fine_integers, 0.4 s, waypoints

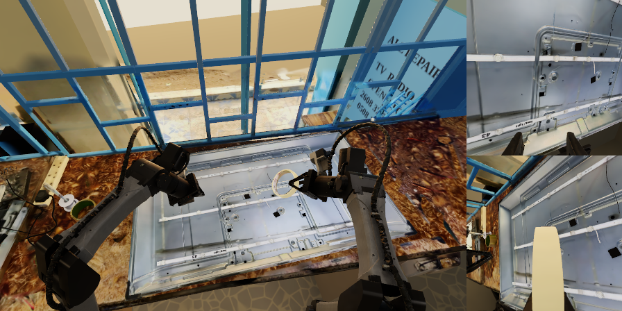R 349 -277 259, 50 60 -63, -2 -71 -70, 18. L 361 32 198, 20 -41 -89, 22 -86 45, 38. Camera -43 -66 890, 64 -4 -77, -6 -100 0
34887,-27694,25912,-23058,2779,-6098,1842,36150,3156,19764,26538,3699,2033,3810

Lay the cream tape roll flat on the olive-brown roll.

37138,-14313,22317,-20949,-636,-3537,1110,35762,2469,20247,26412,3550,1943,3762
